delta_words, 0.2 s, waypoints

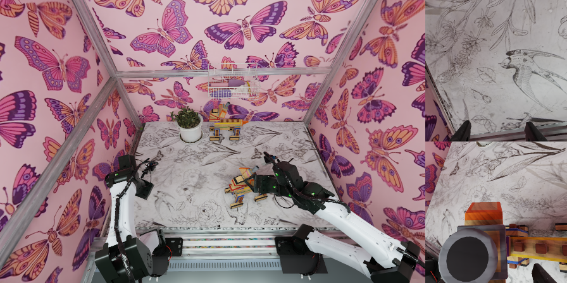R 159 693 333, -58 64 50, 81 52 26, 65. L -321 762 323, -9 97 24, 93 17 -33, 49. Camera 908, -1 79 62, 100 2 0

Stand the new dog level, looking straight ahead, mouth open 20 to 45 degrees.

R right 26 up 37 near 26 ccw 1 tipright 1 open 1 L right 0 tipaway 0 open 1
